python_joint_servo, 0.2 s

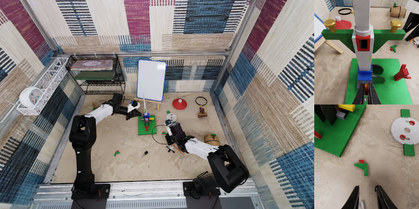R joints 29 82 34 -2 3 2, 310 -146 47, 58 28 -77, 43 -90 0, 24. L joints -14 125 94 -30 57 58, 445 53 104, 5 -88 -48, -100 -5 0, 7. Camera -107 -65 902, 62 -1 -78, -2 -100 -1
right.servo_j([0.505, 1.428, 0.598, -0.031, 0.045, 0.034])
right.gripper.move(0.024)
left.servo_j([-0.236, 2.189, 1.646, -0.521, 0.998, 1.011])
left.gripper.move(0.007)

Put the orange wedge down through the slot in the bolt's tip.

right.servo_j([0.500, 1.420, 0.593, -0.043, 0.033, 0.024])
left.servo_j([-0.230, 2.207, 1.638, -0.521, 0.966, 1.031])
left.gripper.move(0.000)
